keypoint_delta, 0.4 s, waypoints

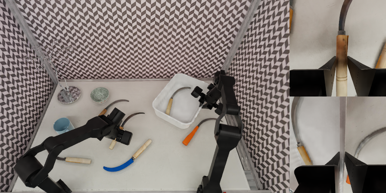R 311 783 559, -24 96 16, 79 29 -54, 5. L -153 820 402, 11 94 33, 94 1 -34, 19. Camera 890, -1 78 63, 100 1 0

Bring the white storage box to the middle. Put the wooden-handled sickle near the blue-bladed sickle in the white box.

R487498495506502499498499504 L471412500482500507517500494
